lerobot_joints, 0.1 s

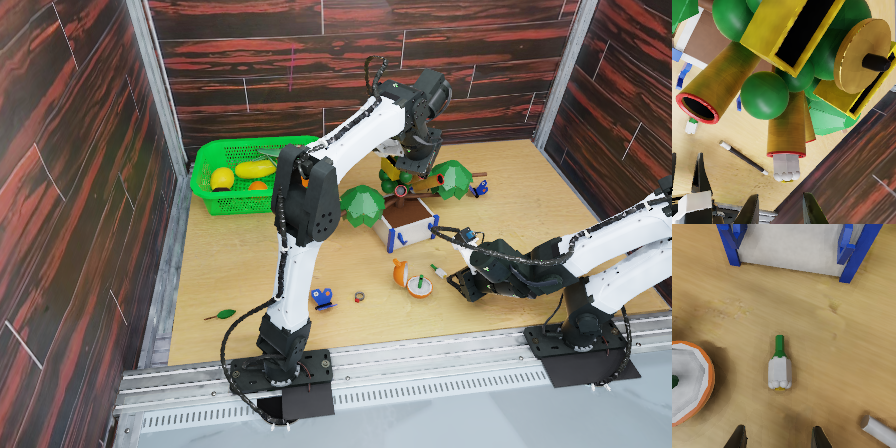R joints 71 65 15 0 32 32, 168 -100 43, 68 34 -65, 44 -90 0, 36. L joints -49 106 113 -66 0 -102, 298 -34 256, 34 -39 -86, 71 -49 51, 29. Camera -462 256 835, 72 -9 -68, -12 -99 0
{"right_j1.pos": 70.7, "right_j2.pos": 64.7, "right_j3.pos": 14.8, "right_j4.pos": 0.5, "right_j5.pos": 32.2, "right_j6.pos": 32.5, "right_grip.pos": 39, "left_j1.pos": -49.2, "left_j2.pos": 105.6, "left_j3.pos": 112.9, "left_j4.pos": -65.8, "left_j5.pos": 0.3, "left_j6.pos": -102.1, "left_grip.pos": 31}

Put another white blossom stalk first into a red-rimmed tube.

{"right_j1.pos": 70.7, "right_j2.pos": 64.7, "right_j3.pos": 14.8, "right_j4.pos": 0.5, "right_j5.pos": 32.2, "right_j6.pos": 32.5, "right_grip.pos": 39, "left_j1.pos": -49.2, "left_j2.pos": 104.8, "left_j3.pos": 113.1, "left_j4.pos": -66.1, "left_j5.pos": 0.6, "left_j6.pos": -102.0, "left_grip.pos": 32}
